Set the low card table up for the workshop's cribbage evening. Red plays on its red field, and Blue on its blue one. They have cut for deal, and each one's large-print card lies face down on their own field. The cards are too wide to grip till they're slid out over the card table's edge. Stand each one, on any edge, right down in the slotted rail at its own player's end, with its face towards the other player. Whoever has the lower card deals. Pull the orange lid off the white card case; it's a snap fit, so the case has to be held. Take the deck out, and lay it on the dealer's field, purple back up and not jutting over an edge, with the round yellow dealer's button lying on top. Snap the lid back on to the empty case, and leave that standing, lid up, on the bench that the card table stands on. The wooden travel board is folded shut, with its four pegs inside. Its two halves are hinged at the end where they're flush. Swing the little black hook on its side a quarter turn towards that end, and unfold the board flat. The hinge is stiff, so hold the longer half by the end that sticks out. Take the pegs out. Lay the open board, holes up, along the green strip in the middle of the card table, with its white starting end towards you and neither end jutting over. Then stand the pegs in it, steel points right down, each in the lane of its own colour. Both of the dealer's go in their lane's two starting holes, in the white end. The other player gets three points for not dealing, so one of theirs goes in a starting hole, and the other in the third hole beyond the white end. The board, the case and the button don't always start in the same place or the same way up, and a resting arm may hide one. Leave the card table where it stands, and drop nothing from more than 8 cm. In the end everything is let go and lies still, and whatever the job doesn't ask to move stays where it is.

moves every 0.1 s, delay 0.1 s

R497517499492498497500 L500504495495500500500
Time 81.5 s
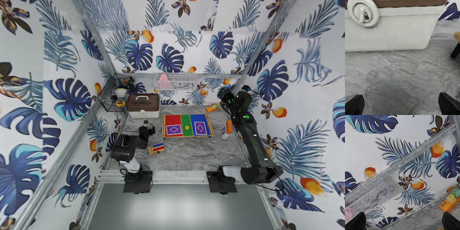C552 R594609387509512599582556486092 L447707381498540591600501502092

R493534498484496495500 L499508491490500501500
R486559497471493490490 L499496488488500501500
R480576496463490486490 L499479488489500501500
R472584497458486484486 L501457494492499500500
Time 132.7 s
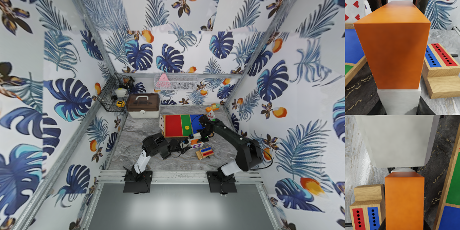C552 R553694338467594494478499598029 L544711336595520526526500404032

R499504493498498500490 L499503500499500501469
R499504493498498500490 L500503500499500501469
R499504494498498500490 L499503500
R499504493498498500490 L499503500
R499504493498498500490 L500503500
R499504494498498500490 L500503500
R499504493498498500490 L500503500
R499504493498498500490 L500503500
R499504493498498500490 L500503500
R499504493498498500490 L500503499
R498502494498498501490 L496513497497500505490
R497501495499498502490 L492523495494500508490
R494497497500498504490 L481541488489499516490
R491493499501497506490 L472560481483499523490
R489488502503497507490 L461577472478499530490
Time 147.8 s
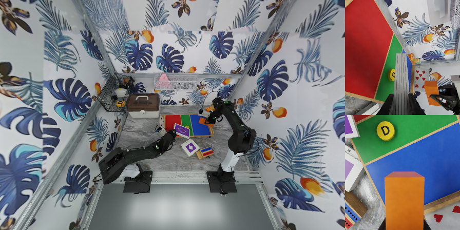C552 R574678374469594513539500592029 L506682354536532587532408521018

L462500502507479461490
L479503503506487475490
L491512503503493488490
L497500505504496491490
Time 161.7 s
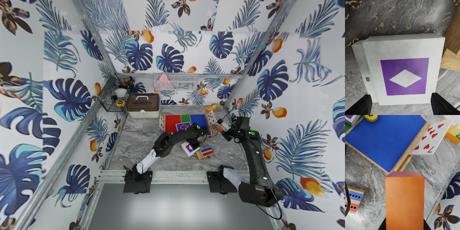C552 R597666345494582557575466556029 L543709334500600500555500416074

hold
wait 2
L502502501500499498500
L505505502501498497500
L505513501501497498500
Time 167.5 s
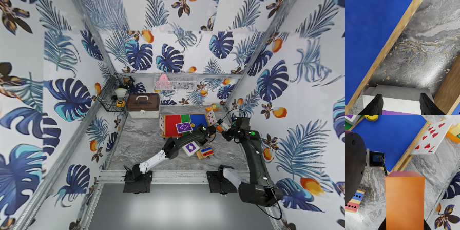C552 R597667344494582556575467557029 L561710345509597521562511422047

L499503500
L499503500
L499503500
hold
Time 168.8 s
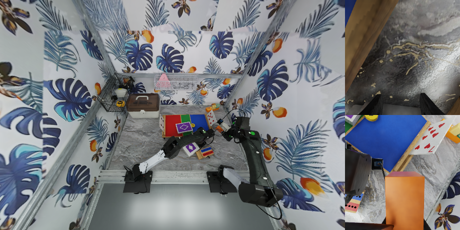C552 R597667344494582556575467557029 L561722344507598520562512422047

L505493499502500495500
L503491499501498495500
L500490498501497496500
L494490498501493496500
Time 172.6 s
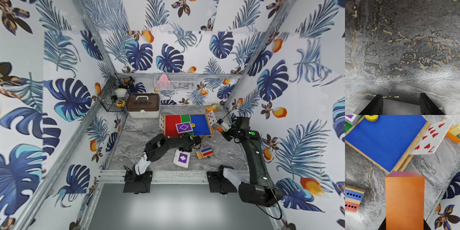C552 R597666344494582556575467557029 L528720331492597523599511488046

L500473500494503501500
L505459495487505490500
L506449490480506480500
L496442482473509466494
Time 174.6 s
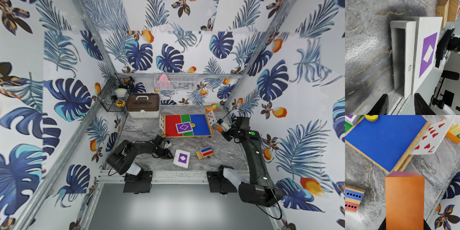C552 R597666344494582556575467557029 L503716310576561476559421486033

L505498505503502495500
L504499504502502495500
L504499504502502495500
L503498503502502496500
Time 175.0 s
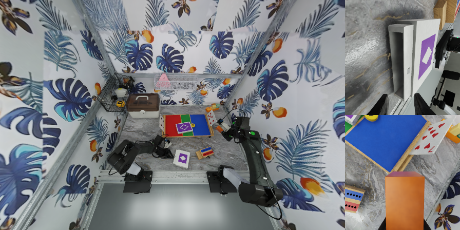C552 R597666344494582556575467557029 L503716311577560477558420485033

L503497502502501497500
L502498501
hold
hold
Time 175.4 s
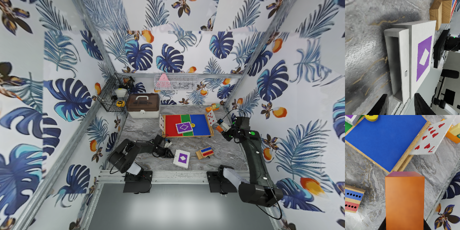C552 R597666344494582556575467557029 L504715312578558477555419483033

hold
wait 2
L503500502500498500500
L506499506501496499500
L512500506501495499500
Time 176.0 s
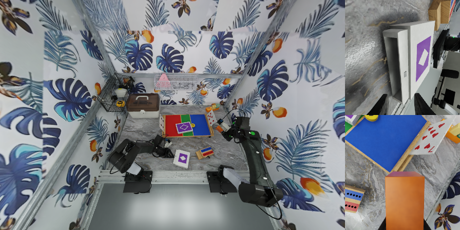C552 R597666344494582556575467557029 L504715312579557478555418483033

L516500505501494500500
L518502500500495501500
L517504499500496502500
L513505499500496502500
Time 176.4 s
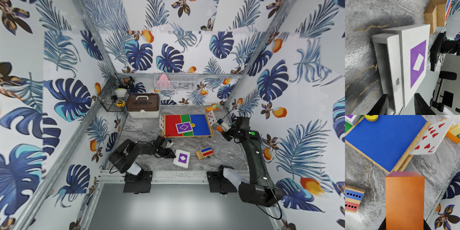C552 R597666344494582556575467557029 L508715311580556479553417484033

L511505499500497502500
L507504500500498502500
L505503500500498503500
L503503502500498503500
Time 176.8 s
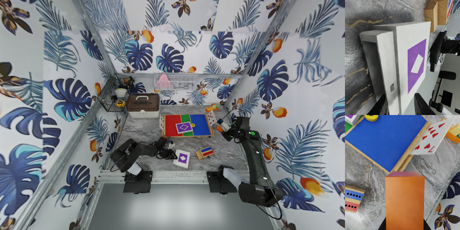C552 R597666344494582556575467557029 L511716309580556478554417485033

L503502503501498502500
L502502504501498502500
L502502504501498502500
L502502504501498502500
L502502504
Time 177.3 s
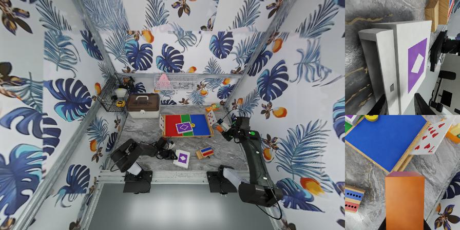C552 R597666344494582556575467557029 L511716309580556478554417485033

L502501504
L502500503
L503499503
L502498503
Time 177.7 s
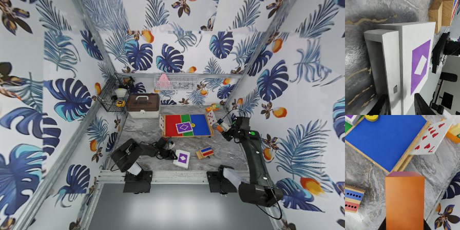C552 R597666344494582556575467557029 L511717309579558479556419486033

L502498502
L502498502
hold
hold
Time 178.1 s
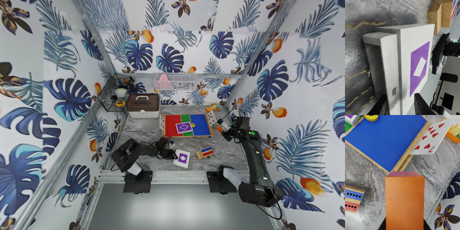C552 R597666344494582556575467557029 L512716310579558480556418485033

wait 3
L499500499
L499500498499500501500
L499497498499500501493
L499495497498500501493
L500492497498500501492
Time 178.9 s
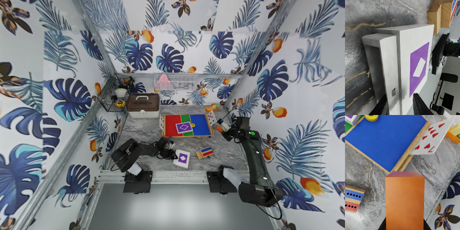C552 R597666344494582556575467557029 L512717310579558480557419486028

L503487498499500501495
L505483498500500500494
L506481499
L506482499500499499494
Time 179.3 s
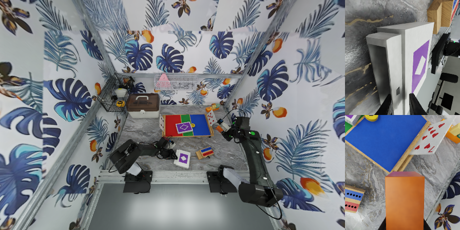C552 R597666344494582556575467557029 L512715309578560479558420487020

L506482499500499499495
L507482499500499499494
L508481500
L509481500
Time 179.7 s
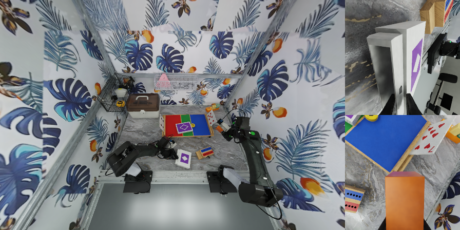C552 R597666344494582556575467557029 L514710309577560479558420487012

L509481500501499498500
L509482499502500498500
L509483500502500497500
L508484500502500497500
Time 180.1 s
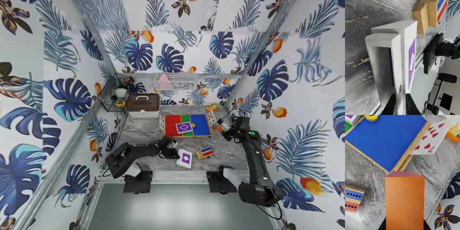C552 R597666344494582556575467557029 L517708308578560479558420487012

L506486501502500497500
L504488501502500497489
L503489501502500497489
L503490501502500497500
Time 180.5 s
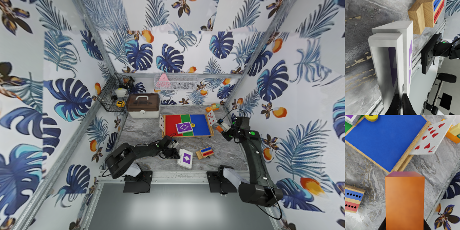C552 R597666344494582556575467557029 L518706308578559479558419487004

L502490502503501497500
L502491502503501498500
L502492501502501498497
L501495501
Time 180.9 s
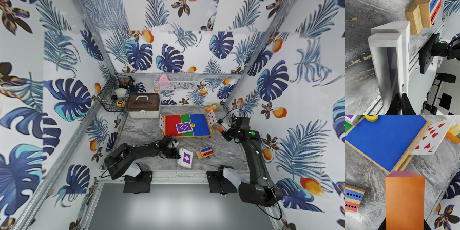C552 R597666344494582556575467557029 L518705308579558480557419486004

hold
hold
hold
L496500496498501502498
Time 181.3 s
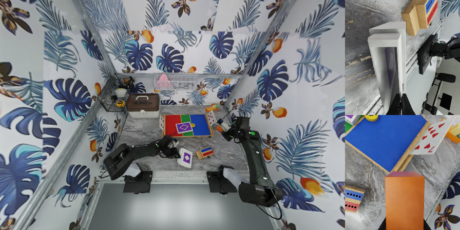C552 R597666344494582557575467557029 L519704308579558480556418486003

L492500493496500505498
L489489490495501507498
L488479488494501507498
L488467490498505507498
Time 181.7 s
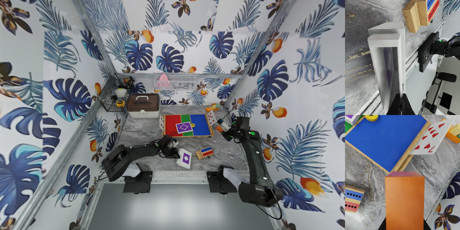C552 R597666344494582557575467557029 L516701306576561478560421488003

L490457493502509505499
L487464498509517507498
L482476499514524509498
L474493504518532515499
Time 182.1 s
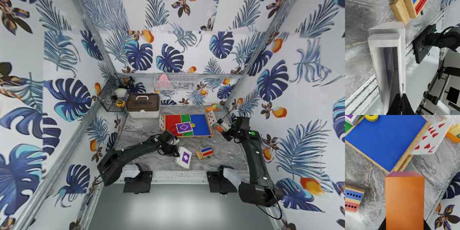C552 R597666344494582557575467557029 L515687307570566474560425472003

L468506509520537520498
L467510515523541524498
L466509518525543524498
L467506520526544524498
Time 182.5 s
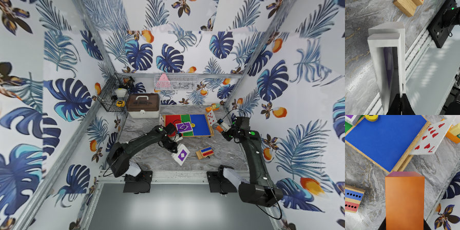C552 R597666344494582557575467557029 L509686314546584472555448434003

L469506522526543525499
L471506524526542525498
L475505524525541525498
L480507523523537522498
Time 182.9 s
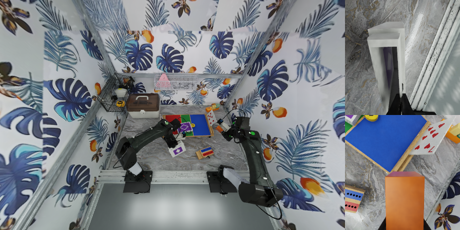C552 R597666344494582557575467557029 L504686323520597487527481406003

L485508521522532520498
L491516514515522514498
L495522509510514509498
L495525503503506507498
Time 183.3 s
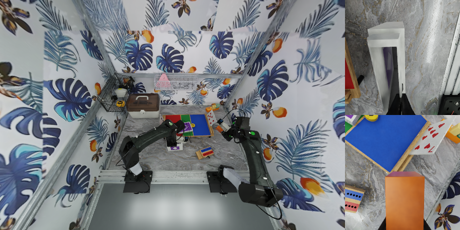C552 R597666344494582557575467557029 L502687328507600501501501400003

L492527497499501507498
L493519496498499506498
L494514496498499505498
L495511498498499504498
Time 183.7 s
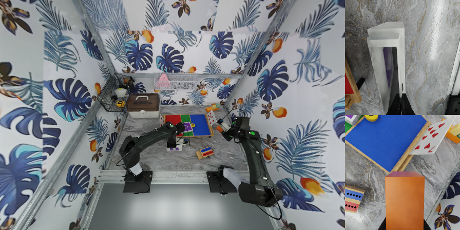C552 R597666344494582557575467557029 L501691327504600501498501400003

L495510498498499504498
L495510498498498504498
L495510497498498504498
L495509497498498504498
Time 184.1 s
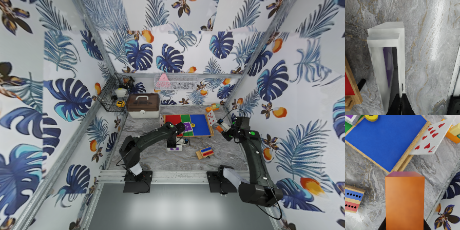C552 R597666344494582557575467557029 L502692328504600502498502400003

L496506498499498503498
L498503499
hold
hold
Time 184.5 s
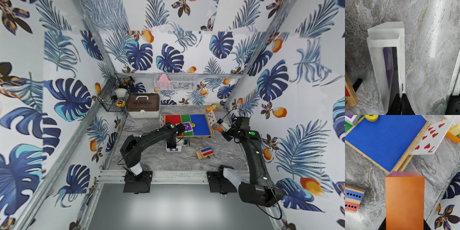C552 R597666344494582557575467557029 L501694327502600501499501400003

hold
hold
L501501501
L502503502501500499498
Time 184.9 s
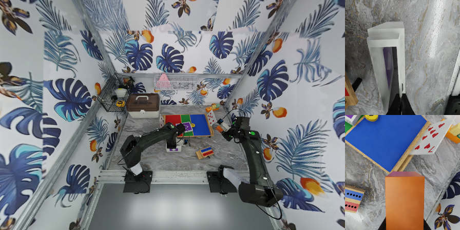C552 R597666344494582557575467557029 L501694327501600501499501400003

L502507502
L502510502
L502510501
L502508501500501499498
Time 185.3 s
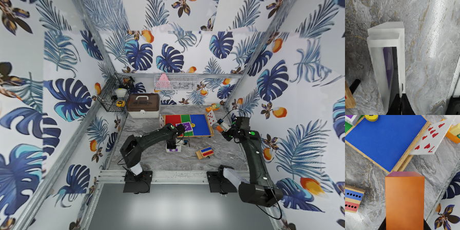C552 R597666344494582557575467557029 L500696327501600501500501400003

L501506501
L499507500499501500498
L499507500
L499506500
L499506499499500500514
L499507499499500500510
L499506500499500501507
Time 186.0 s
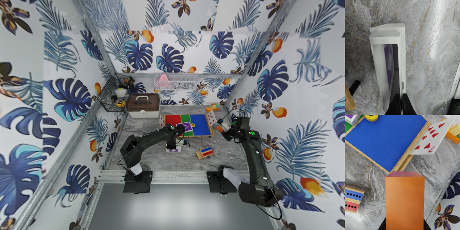C552 R597666344494582557575467557029 L501698327502600501499501400013

L500502500
hold
hold
hold
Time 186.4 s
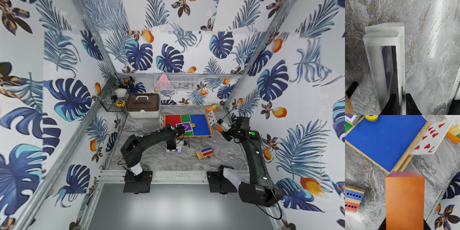C552 R597666344494582557575467557029 L500699327501600500499500400012

L501498500
L501498500
L501498500
L501498500
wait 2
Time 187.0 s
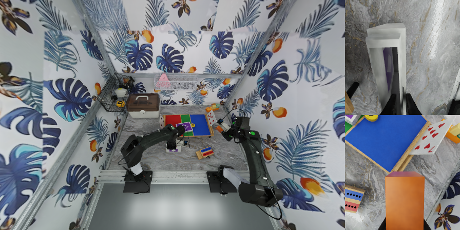C552 R597666344494582557575467557029 L501698327501600501499501400012

hold
hold
hold
hold
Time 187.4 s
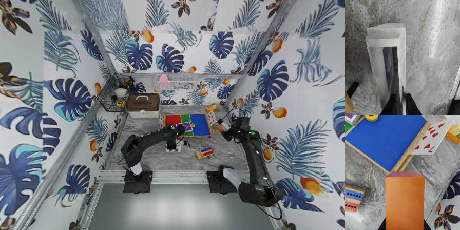C552 R597666344494582557575467557029 L500698327501600500499500400012

hold
L499499499
L497498498
L497494498499501501500
L496490497
L496485496499500501500
L495483496498500502500
L494477496
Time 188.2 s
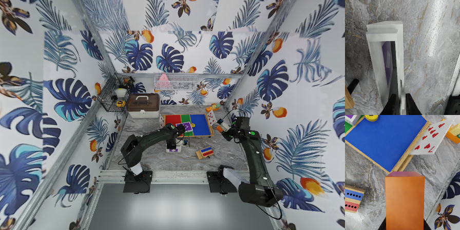C552 R597666344494582557575467557029 L500695327499600499499499400012

L495473496
L497473496499501500500
L498475498500501500500
L500483499501500499500
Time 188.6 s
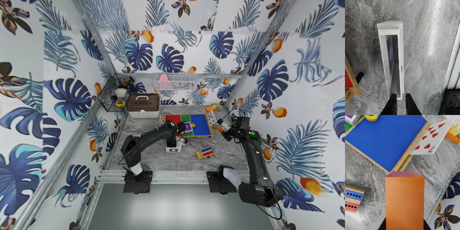C552 R597666344494582557575467557029 L500688327500600500499500400012

L501489500501501498500
L498491507503494496500
L496488515505487493500
L484476530510473486510
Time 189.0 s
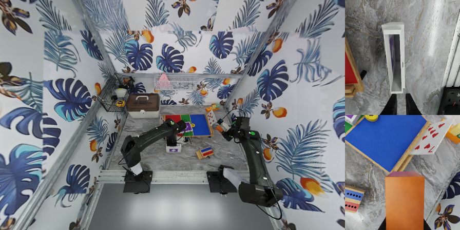C552 R597666344494582557575467557029 L501685328501600500501500400012

L473463545516460479510
L458450553521450474516
L449447552524447472511
L441451549526445470516
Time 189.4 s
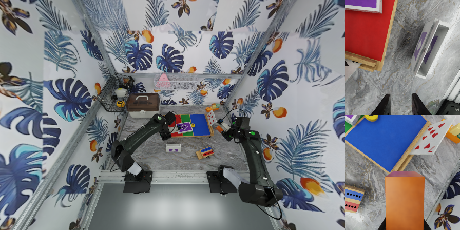C552 R597666344494582557575467557029 L490675340514597518541510409029

L436455547528444469511
L429461538530445469517
L425464531532446470511
L433477515527456477512
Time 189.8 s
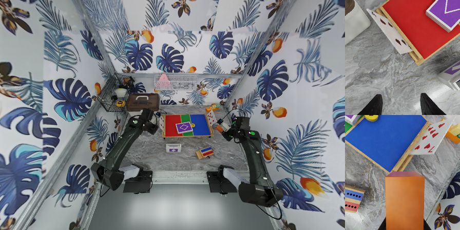C552 R597666344494582557575467557029 L463663352516581556591510460053

L443485504522465484507
L469490503515480490500
L487491506510490494500
L498491510508496496500
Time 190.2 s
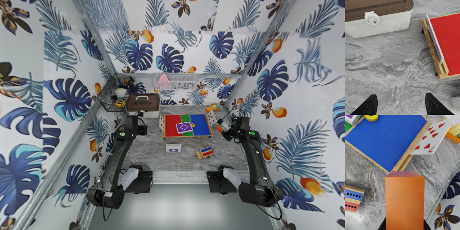C552 R597666344494582557575467557029 L449662351506572569599503488060

L500492509507498498500
L499493508507499498500
L499494508506499499500
L499494506506499499500
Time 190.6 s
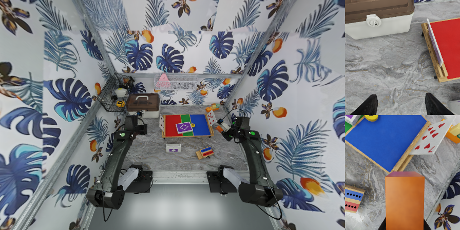C552 R597666344494582557575467557029 L449661352507571571599501489060

L499494504505499499500
L499495502503499500500
L499497501
hold
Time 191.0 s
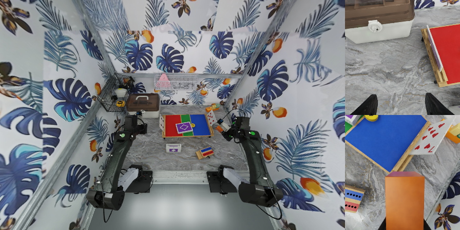C552 R597666344494582557575467557029 L449660353507568573599501490060

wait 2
R493503497498499500490
R486506494496497500490
R466510489492491500490
R450513485489487501490
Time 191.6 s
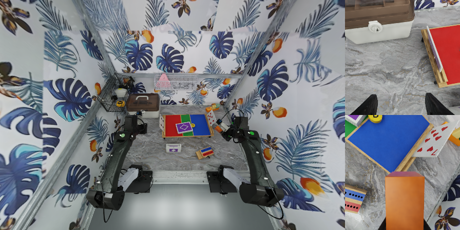C552 R593667344491583555572467562029 L449660353507567574600501490060

R432516482487480501490
R425517482485477501490
R420516481485475501490
R419514482486475501490
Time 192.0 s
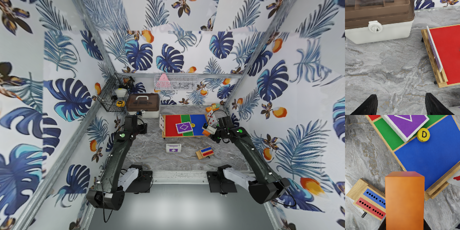C552 R569671339476588540551477583029 L449660353507567574600501490060

R419514480486474500490
R419514479485473500490
R425512481486475500490
R432511482487477500490
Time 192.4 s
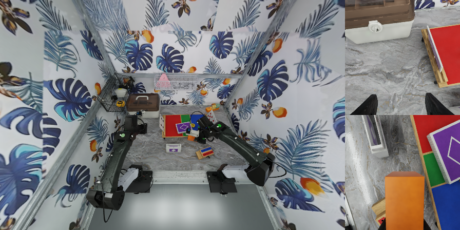C552 R538677333467593514517491598029 L449660353507568573600501490060

R453508487491484500490
R469506491494489499490
R487504494496494499490
R495502496497497499490
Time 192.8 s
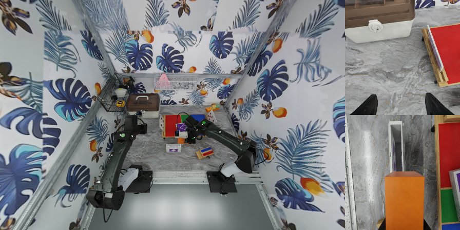C552 R526679332465594504504497600029 L449660353506568573600501490060

R500502495497498498490
R500502495497499498490
R500502495497499498490
R500503495497499498490
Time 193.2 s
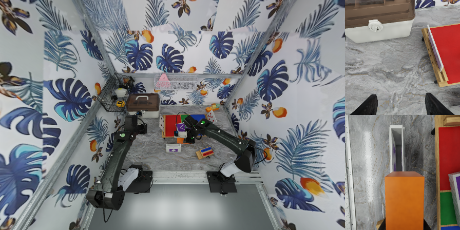C552 R525679332465594504503497600029 L449660353506568573600501490060

R501503495497499498490
R501502496
R501500498
hold
